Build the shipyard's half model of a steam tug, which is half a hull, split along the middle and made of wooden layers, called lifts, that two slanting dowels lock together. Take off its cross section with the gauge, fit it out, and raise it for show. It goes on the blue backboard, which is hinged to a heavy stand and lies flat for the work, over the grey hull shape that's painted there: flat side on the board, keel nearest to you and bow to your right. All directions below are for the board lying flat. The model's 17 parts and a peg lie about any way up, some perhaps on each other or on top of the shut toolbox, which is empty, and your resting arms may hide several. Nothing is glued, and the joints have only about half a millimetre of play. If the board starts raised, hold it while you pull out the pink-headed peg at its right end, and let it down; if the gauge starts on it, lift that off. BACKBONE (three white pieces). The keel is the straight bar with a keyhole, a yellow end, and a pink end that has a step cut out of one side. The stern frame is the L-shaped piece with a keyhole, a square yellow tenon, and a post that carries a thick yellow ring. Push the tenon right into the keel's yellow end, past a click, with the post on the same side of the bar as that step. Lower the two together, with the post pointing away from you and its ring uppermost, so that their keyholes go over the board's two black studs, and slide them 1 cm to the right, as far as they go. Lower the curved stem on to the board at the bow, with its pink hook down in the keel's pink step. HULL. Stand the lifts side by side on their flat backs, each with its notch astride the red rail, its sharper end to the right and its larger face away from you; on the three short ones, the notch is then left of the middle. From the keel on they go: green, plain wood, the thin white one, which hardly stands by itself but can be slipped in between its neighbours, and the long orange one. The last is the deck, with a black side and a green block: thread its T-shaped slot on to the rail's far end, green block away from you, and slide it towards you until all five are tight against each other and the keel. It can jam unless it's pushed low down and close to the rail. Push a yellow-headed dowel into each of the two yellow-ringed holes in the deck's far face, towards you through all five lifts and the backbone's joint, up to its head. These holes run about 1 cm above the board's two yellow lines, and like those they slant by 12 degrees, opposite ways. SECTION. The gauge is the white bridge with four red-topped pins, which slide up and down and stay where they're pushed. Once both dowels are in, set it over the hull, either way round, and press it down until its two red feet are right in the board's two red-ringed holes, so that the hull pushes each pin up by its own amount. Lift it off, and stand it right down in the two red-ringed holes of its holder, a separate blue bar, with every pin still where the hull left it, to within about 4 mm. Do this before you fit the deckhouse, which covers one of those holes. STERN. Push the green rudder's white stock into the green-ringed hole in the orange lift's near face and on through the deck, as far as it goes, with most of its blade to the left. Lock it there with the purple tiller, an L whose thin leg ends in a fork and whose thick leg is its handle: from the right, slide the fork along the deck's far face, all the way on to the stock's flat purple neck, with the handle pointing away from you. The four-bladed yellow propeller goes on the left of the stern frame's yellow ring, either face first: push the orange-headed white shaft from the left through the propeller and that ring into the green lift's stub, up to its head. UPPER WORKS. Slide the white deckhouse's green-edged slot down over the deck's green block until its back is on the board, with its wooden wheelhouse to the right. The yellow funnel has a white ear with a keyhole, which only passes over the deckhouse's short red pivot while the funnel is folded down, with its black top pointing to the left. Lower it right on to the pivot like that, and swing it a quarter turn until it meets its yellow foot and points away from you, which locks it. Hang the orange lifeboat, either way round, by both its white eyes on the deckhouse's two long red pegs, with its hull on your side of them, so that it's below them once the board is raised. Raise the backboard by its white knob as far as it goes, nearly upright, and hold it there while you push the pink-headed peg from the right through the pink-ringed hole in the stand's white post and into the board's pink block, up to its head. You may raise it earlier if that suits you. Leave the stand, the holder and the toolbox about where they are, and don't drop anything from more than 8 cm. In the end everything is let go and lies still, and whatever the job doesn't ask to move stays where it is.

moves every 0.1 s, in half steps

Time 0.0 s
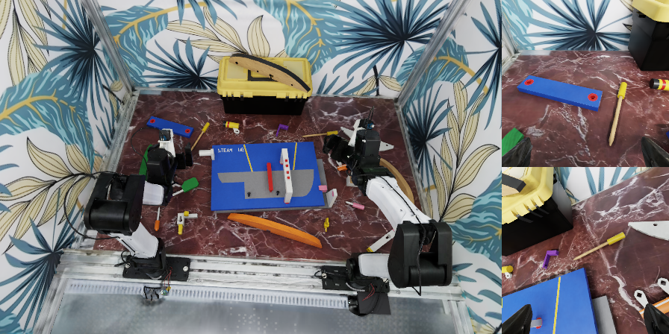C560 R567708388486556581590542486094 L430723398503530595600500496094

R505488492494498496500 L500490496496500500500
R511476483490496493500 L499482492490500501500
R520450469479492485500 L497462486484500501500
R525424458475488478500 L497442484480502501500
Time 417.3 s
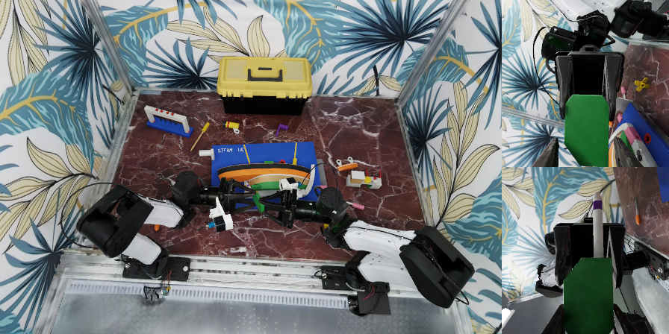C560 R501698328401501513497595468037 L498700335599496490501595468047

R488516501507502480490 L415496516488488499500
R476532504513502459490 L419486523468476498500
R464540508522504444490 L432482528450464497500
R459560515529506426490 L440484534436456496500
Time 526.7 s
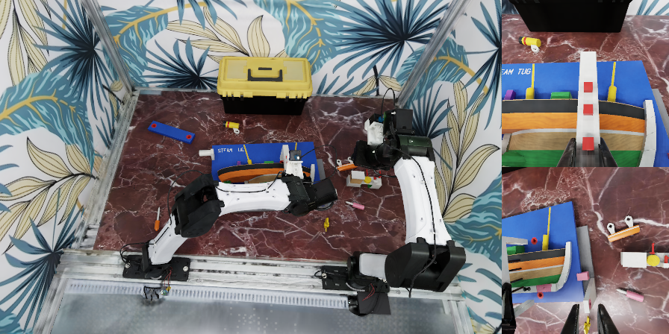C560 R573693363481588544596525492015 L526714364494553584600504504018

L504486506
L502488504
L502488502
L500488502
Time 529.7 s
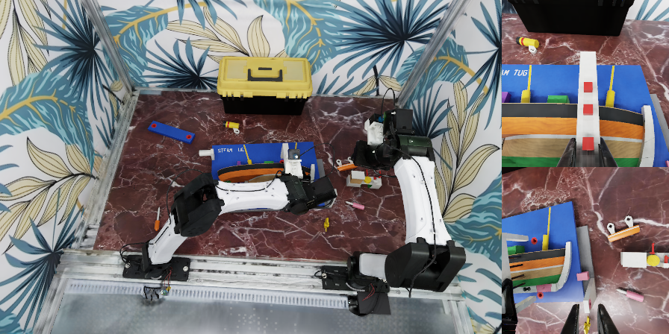C560 R573693363481588544596525492015 L526714366495552585600501505018

L500530496494500500490
L500530496494500500490
L500528496494500500490
L500526496494500502490
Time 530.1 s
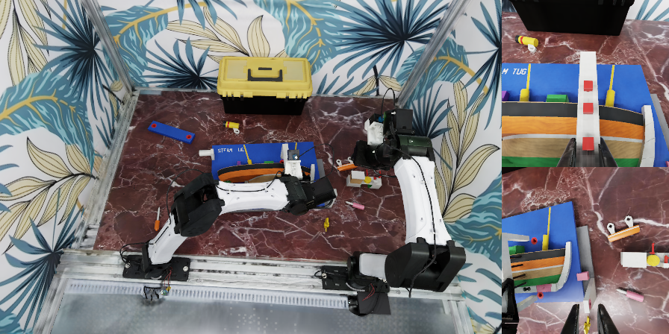C560 R573693363481588544596525492015 L526715366495552585600500506018

L500522496494500502490
L500520496494500502490
L500518496494502504490
L500516498496502504490
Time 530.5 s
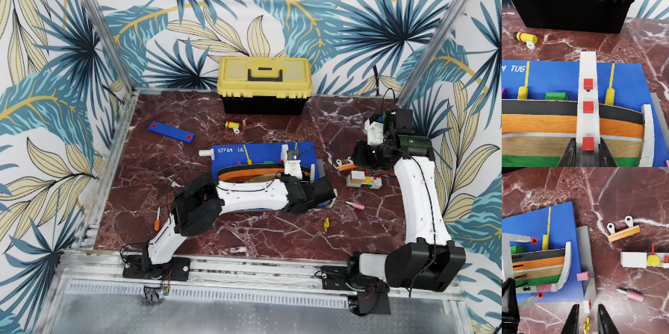C560 R573693363481588544596525492015 L526716365496553584600498506018

L500516498496502506490
L498514498498502506490
L498510498
L498504500
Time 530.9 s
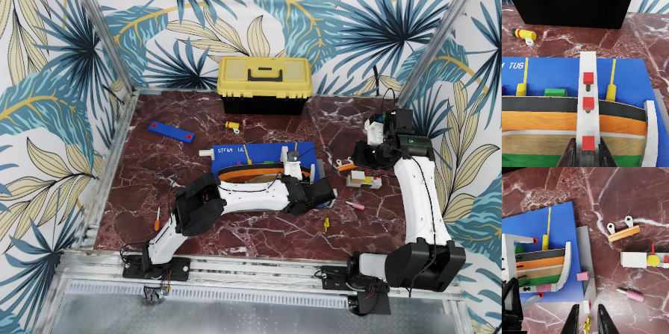C560 R573693363481588544596525492015 L526718365495555584600500506018

hold
hold
L498502500
L498504500
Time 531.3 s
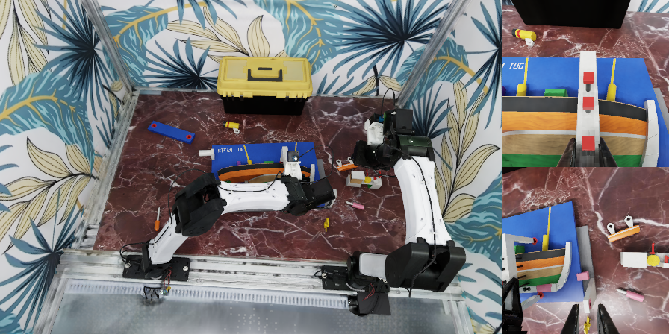C560 R573693363481588544596525492015 L526718365495555584600501505018

L500508500
L500508502
L500510502
L500510502
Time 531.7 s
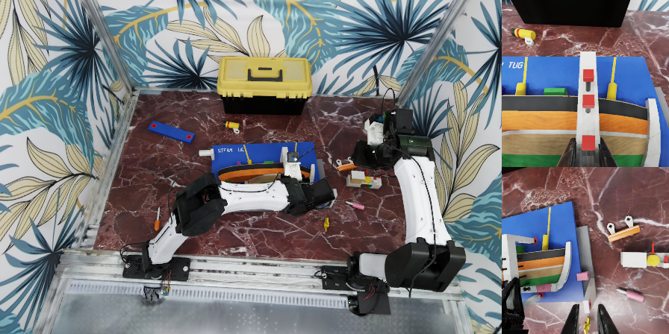C560 R573693363481588544596525492015 L526719365495555584600501505018

L500510502
L500510502
L500510500
L500512500
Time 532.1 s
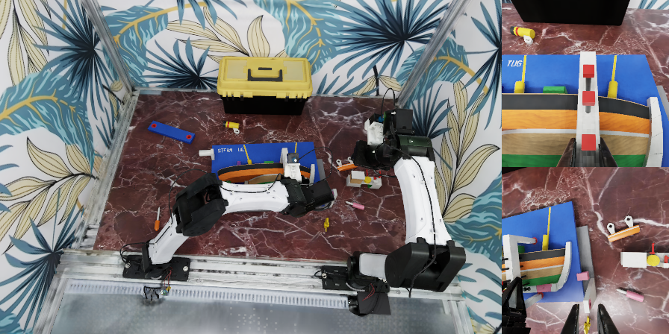C560 R573693363481588544596525492015 L526720365495555584600501505018

L500508500
L500506500
L500506500
L500506500
L500506500
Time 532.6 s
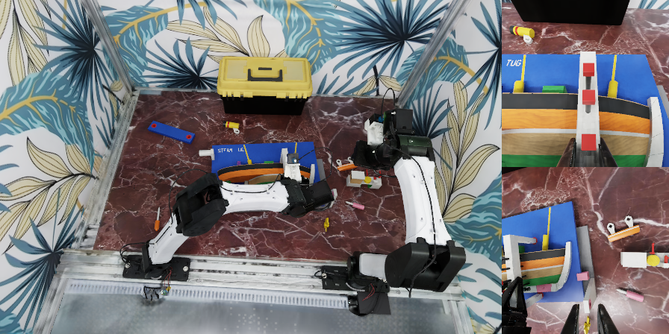C560 R573693363481588544596525492015 L526721365496554584600501505018

L500504500
hold
hold
L495522492492502507490
L493542484485504511490
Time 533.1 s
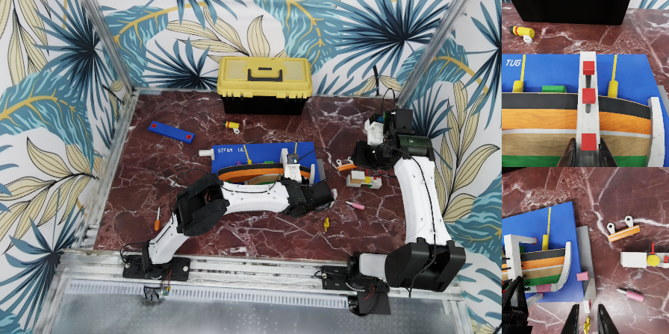C560 R573693363481588544596525492015 L526721365495554584600501505018

L490562477477506514490
L486580469471506518490
L484578471471506518490
L484576471473506518490
L484576471473506518490
L484576471473506518490
L484576471473506518490
L484576471473506518490
L484576471473506518490
L490556477479506513490
L495534482487504509490
L497514490494502504490
L502494498500500500490
L502496498
L502496496
L504496496
L504496496
L502496496
L502496496
L502496498
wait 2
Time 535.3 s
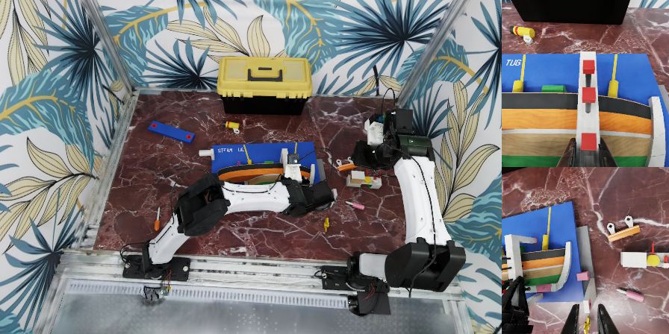C560 R573693363481588544596525492015 L526721365495554584600502505018

hold
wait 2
L500488498
L500476498
R477504516502494504500 L498460498
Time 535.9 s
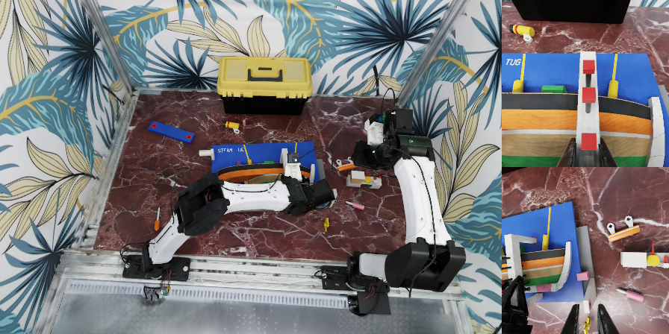C560 R572693363481587544596525492015 L526721365495556583600501505018

R452506531505488508500 L498446498
R410512562507480516500 L486428499502502498490
R379514584509474521500 L474414502502502496490
R362512599514472525500 L426412507493504488490
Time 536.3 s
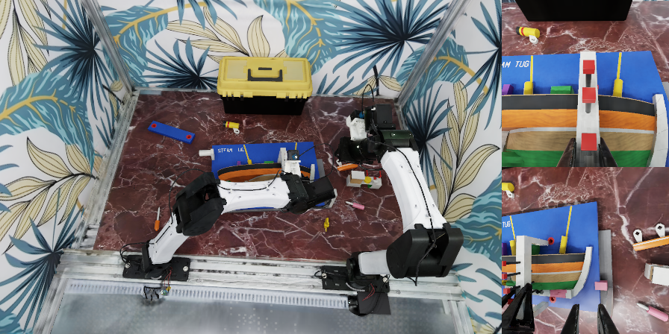C560 R559697370471586541595531504015 L524717364493559580600506504018

R359500607520472527500 L387408515489508481490
R357490611524472529500 L353414524484508477490
R355488614524470531500 L336420533485508483490
R353490612522470531500 L310440536484508499490
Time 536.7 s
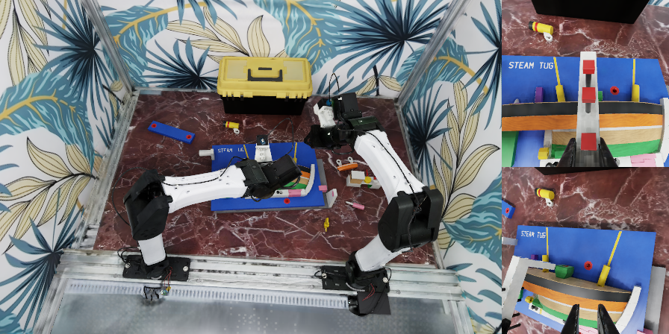C560 R538701386455580540589540520015 L502706366503569572600493502018

R353492608522468531500 L326460529480512499490
R350492604522468531500 L361456517479520487490
R350490602522466531500 L375452512481524483490
R348490600520466531500 L373450512481526481490
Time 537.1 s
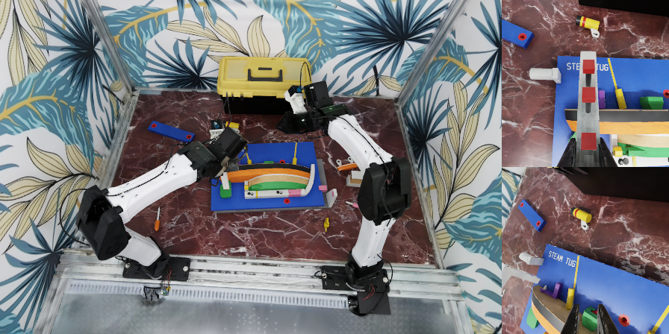C560 R516703402439570537579549537015 L472702371505580560599491504018

R348492596518464531500 L374454510481528481490
R361496583516466529500 L376458510481530483490
R374500570514468525500 L383456512483530483490
R403500548511474519500 L401448545497510490490
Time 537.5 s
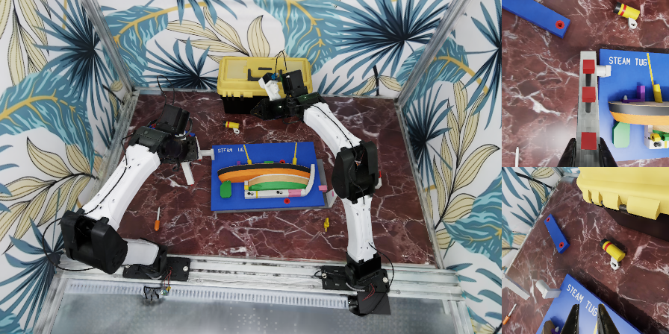C560 R496704417426559532566555551015 L446698373510588546599485507018

R422498533509478515500 L415446574510490501490
R449500513505482510500 L442462602521466515490
R462502504503486508500 L455472615528448524490
R476508496500490504500 L454476625536430532490
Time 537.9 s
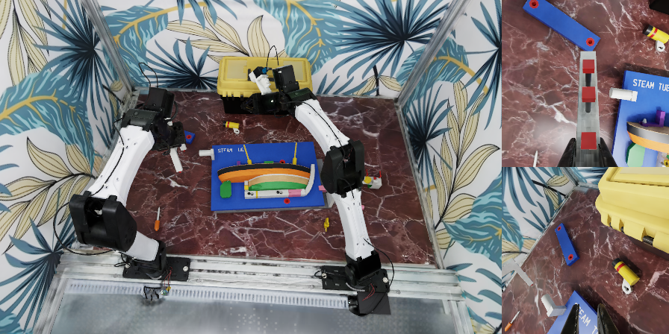C560 R489703422421554530560556557015 L436698383497590543597492523018

R482512493500492502500 L455472635546420535490
R484514493500492500500 L451482641552412537490
R484514493500492500500 L445494642555408539490
R484514493500492500500 L443512638557406538490
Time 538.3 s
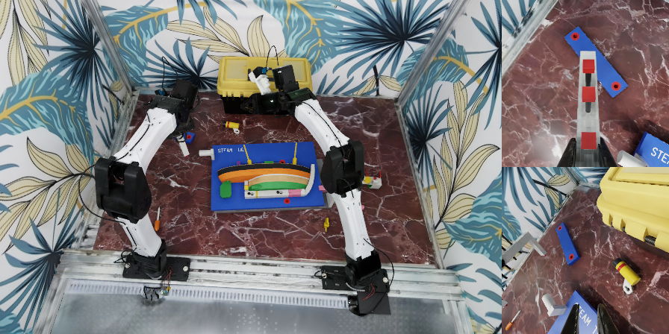C560 R489703421421554530560556557015 L432705401463582543582508557018

R484512495500494502500 L443522634557408540490
R486512495 L446526624555412541490
R492508497 L449524614553416541490
R498502500 L455518579546434533490
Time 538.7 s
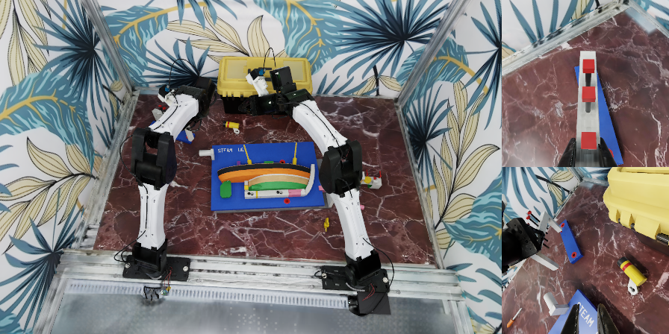C560 R487704420420553527558557558015 L426718421434567533551509585018

L459514545538450528490
R502504504 L463500512525468522490
R502504502 L474494508521482515490
R502506502 L480490507515490511490
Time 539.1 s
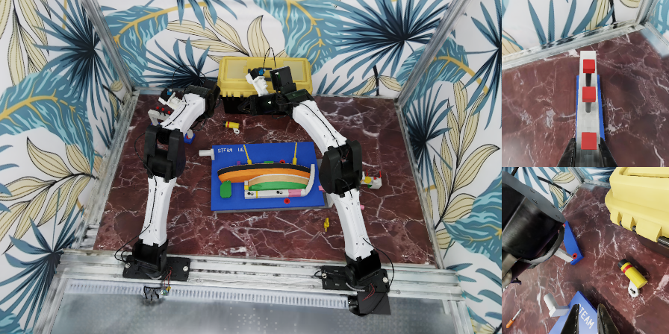C560 R487704421420553528557557559015 L424722423424560527537505593018

R502506502 L484488507513494509490
L485486509511496509490
L485486509511496509490
L485486509509496509490
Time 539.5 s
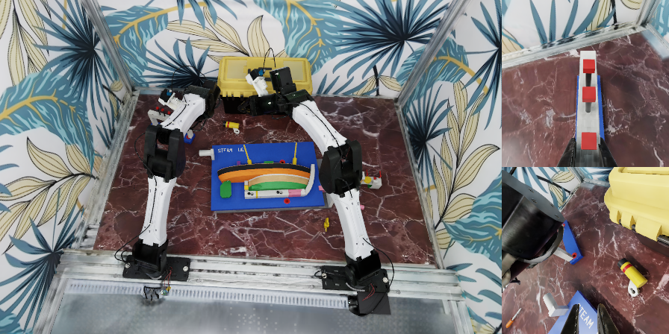C560 R487704421420553528557557559015 L424722423424559527536504593018

L485486509509498509490
L487488509509498509490
L491490509508498507490
L496492506506500504490
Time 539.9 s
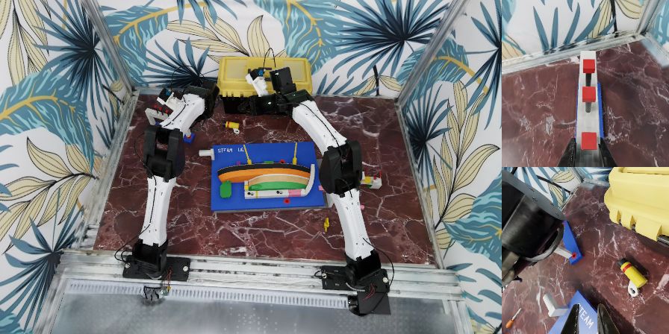C560 R487704421420553528557557559015 L422721424422556528535502594018

L500496504
hold
L502496500
L502494500
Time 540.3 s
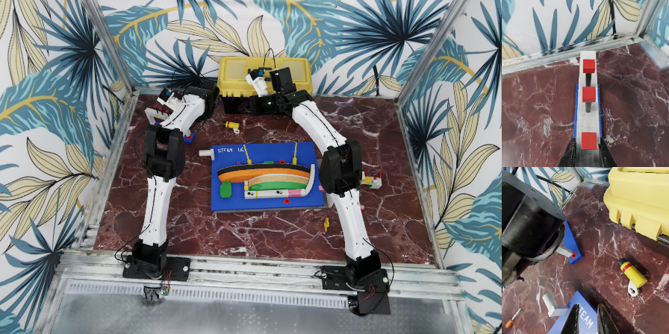C560 R487704421420553527558557559015 L422722424421555528535501594018

L500494498
L500494498
L502492498
L502490500
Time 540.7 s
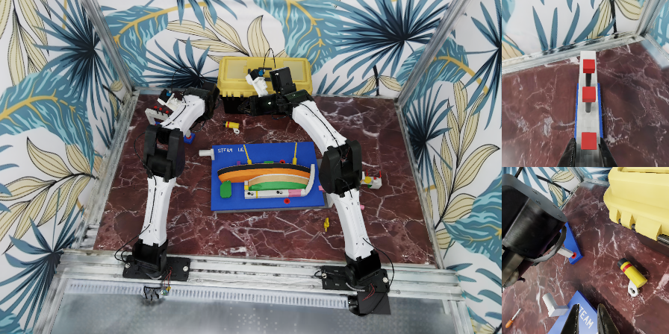C560 R487704421420553527558557559015 L422722424421555528535502594018

L502490500
L502490500
L502490500
L500490500
L502490500
L502492500
L502496500
hold
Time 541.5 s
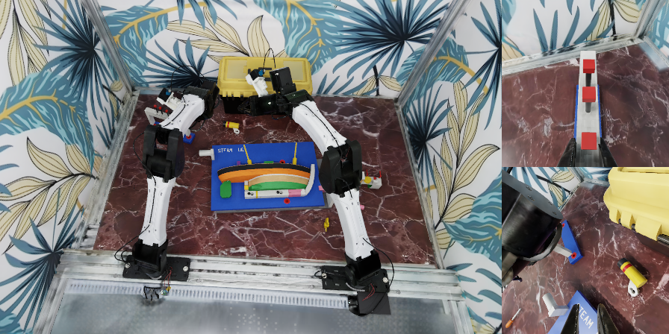C560 R487704421420553527558557559015 L422721424421555529535501594018

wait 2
L500504500
L500506500
L500508502
L498512502
L498514502
L498516502
L498520500
L498520500
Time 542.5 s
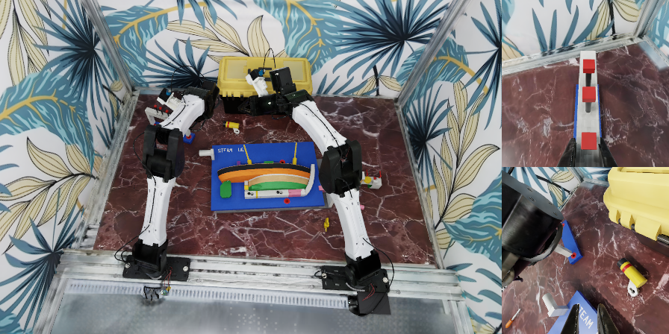C560 R487704421420553528558557559015 L422721424421555529535501594018

L498520500
L498518502
L498520502
L498522502
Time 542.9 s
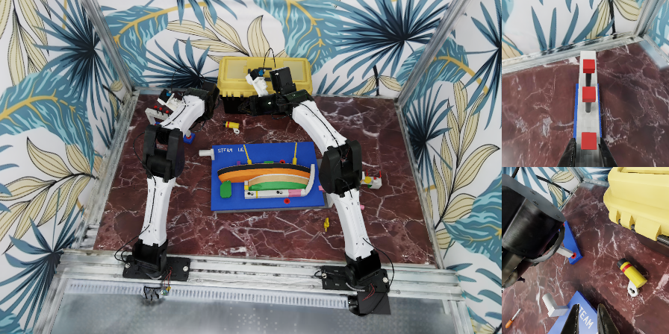C560 R487704421420553528558557559015 L422722424421555529535501594018

L498524500
L498524500
L498522500
L498518500
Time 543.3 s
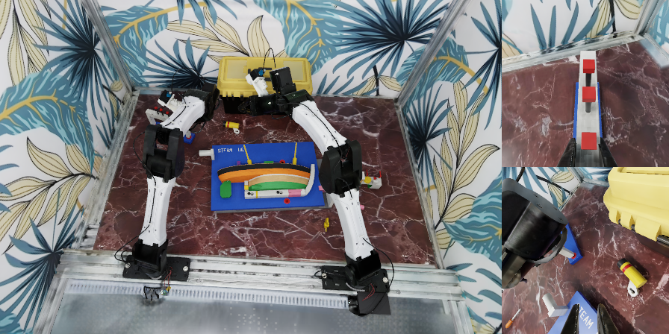C560 R487704421420553528558557559015 L422723424421555529535501594018

L498518500
L498518500
L498514500
L498512500
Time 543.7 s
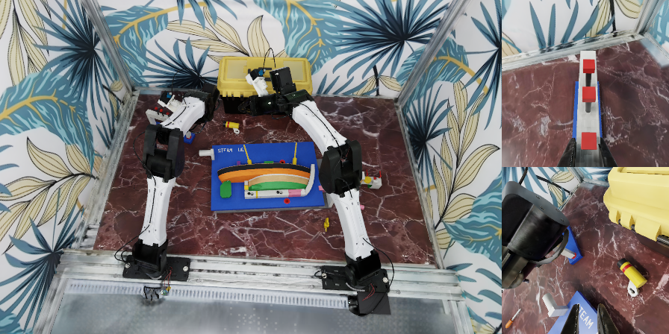C560 R487704421420553528558557559015 L422724424422555529535500594018

L498510500
L498508500
L500506500
L500506500
L500506500
L500506500
L500506500
L500506500
L500506500
L500506500
L500506500
L500506500
L500506500
L500504500
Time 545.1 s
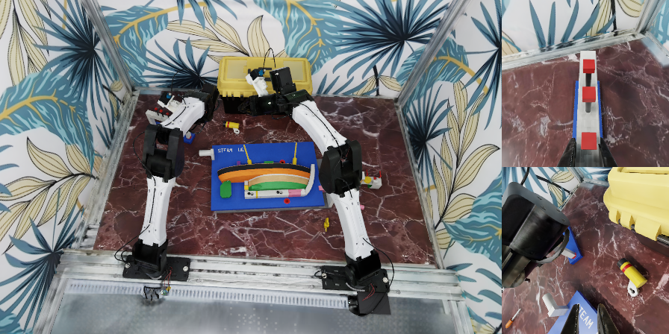C560 R487704421420553528558557559015 L421725424422555529535500594018

hold
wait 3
L498500502
L498500506498498502490
L497500510
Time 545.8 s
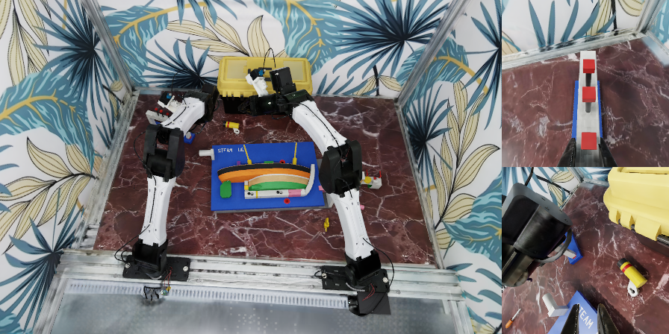C560 R487704421420553528558557559015 L421725425421555528535502594018

L497498512
L495498512
L493498514504496500490
L491498517504496500490
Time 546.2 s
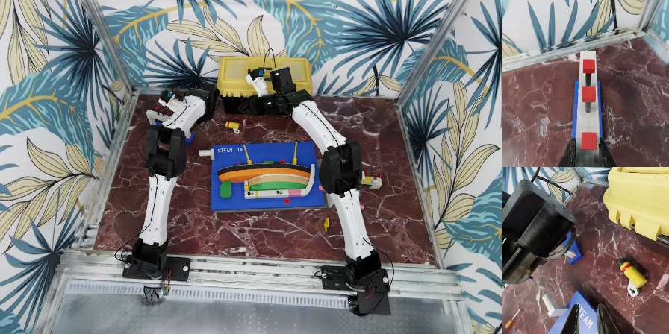C560 R487704421420553528558557559015 L421725425421555527535505594018

L489498519506496500490
L487498521506496498490
L487498521508494497490
L487498523508494497490
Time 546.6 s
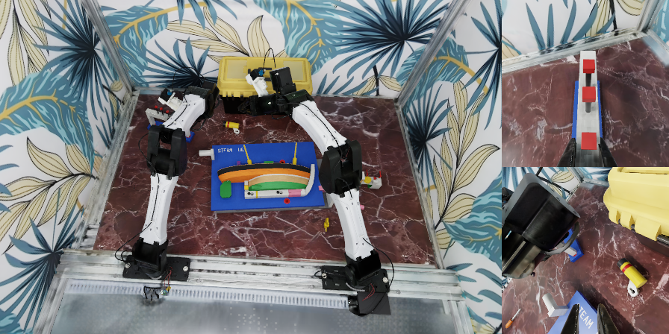C560 R487704421420553528558557559015 L421725427420555526534505594018

L489498521508494497490
L491498517508496497490
L493498512508496497490
L495498510508496497490
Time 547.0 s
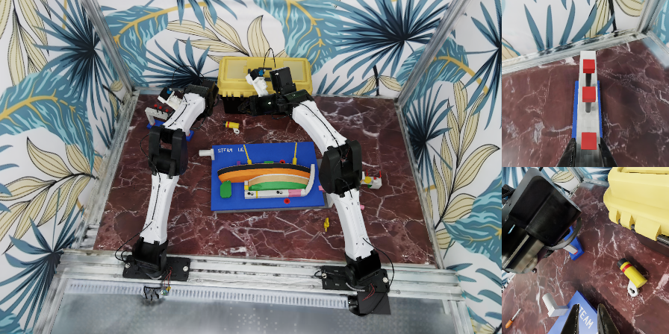C560 R487704421420553528558557559015 L420725428420555525533506594018

L495498510508496497490
L495498510508496497490
L495500510508496497490
L495500508508496497490
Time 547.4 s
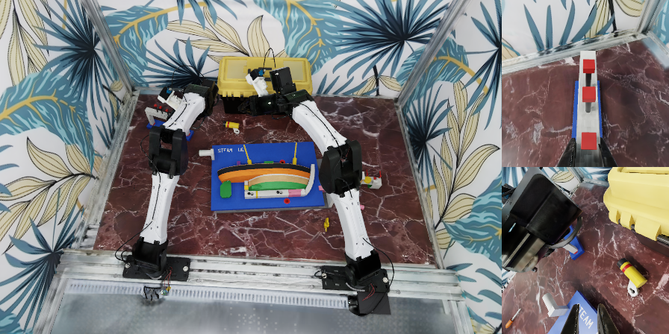C560 R487704421420553528558557559015 L420725429420555525533505594018

L496500506508498497490
L498500506506498500490
L498500504
hold
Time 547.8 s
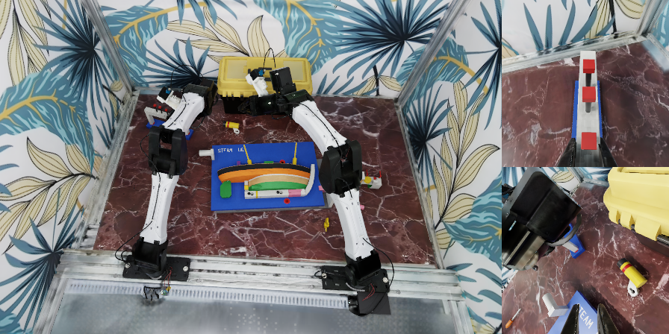C560 R487704421420553528558557559015 L419725429420555525532503595018

hold
hold
hold
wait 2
L502498500500502500540
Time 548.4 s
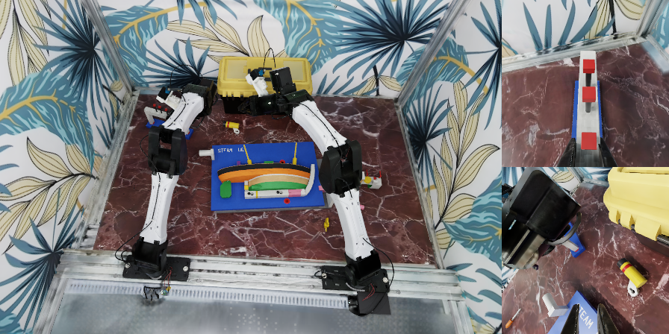C560 R487704421420553528558557559015 L419726430420555525531502595022

L502500500500502500540
L502498498498502500533
L501490492
L501488490
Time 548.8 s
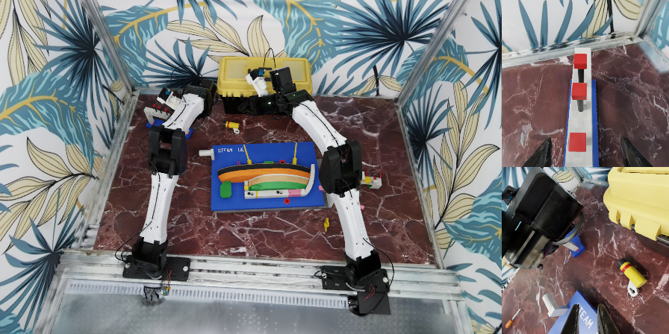C560 R487704421420553528558557559015 L419727431421555527531499595059

L501488490
L501488492
L502488494
L502488496
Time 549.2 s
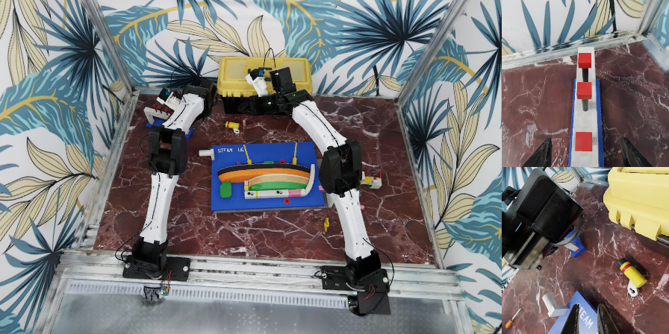C560 R487704421420553528558557559015 L419727430420555525531502595059

L504488500
L504488502
L504488502
L510482499
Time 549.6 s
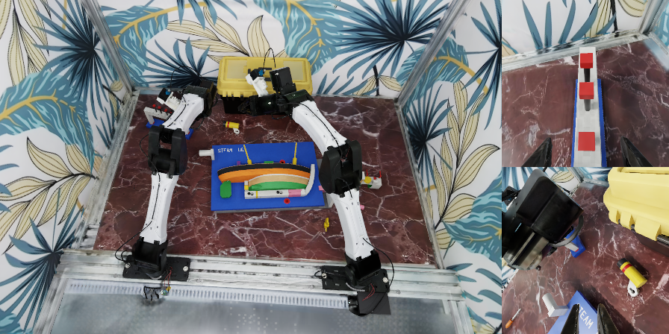C560 R487704421420553528558557559015 L419727429420555525532503595059

L518476493
L523474488
L529476484
L537476484
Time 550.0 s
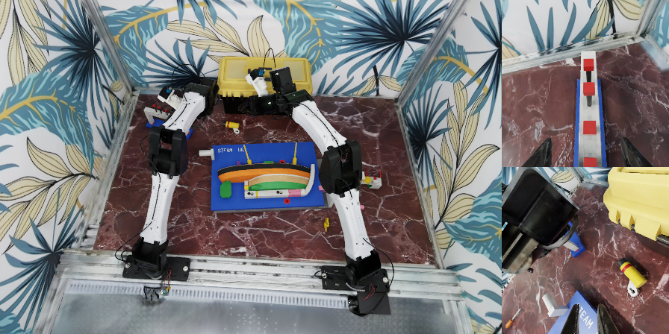C560 R487704421420553528558557559015 L421723428420555526533503594059

L537476480
L537474478
L535480476
L526476468
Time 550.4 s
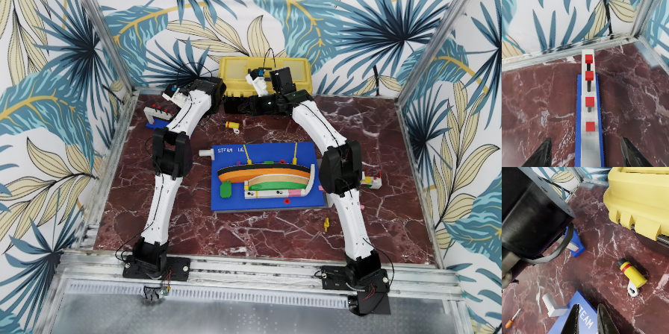C560 R487704421420553528558557559015 L427718426421555527533501594059

L520476461
L507476449
L498468444
L492464438
